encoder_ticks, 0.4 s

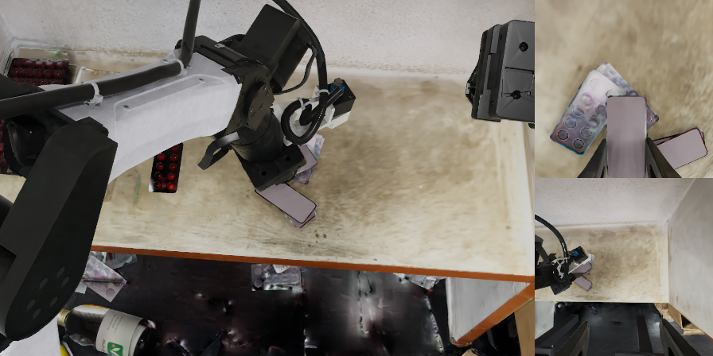R joints 13 77 95 -80 2 14, 284 -168 295, 47 8 -88, 0 -100 -9, 61. L joints -27 111 71 -37 11 29, 341 20 21, 13 -26 -96, -85 -53 3, 32. Camera 1 3 700, 43 4 -90, 8 -100 -1
2198,2926,3134,1136,2075,2209,61,1737,3308,2859,1628,2168,2381,32

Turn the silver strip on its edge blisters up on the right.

2126,2931,3029,1242,1871,2233,60,1797,3260,2891,1589,2330,2280,0
